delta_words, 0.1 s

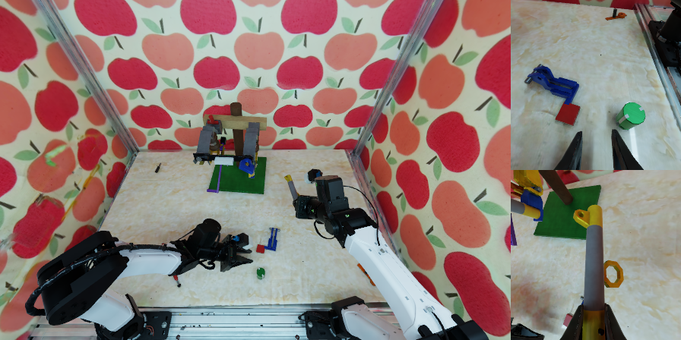R 141 610 371, -31 71 63, 94 31 12, 20. L -28 738 242, 86 51 4, 8 -5 -100, 29. Camera 798, 0 76 65, 100 0 0

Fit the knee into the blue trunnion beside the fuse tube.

R left 9 down 4 near 9 tipnear 9 cw 3 tipleft 6 close 20 L left 7 up 2 away 24 tipnear 7 ccw 1 tipleft 3 close 1
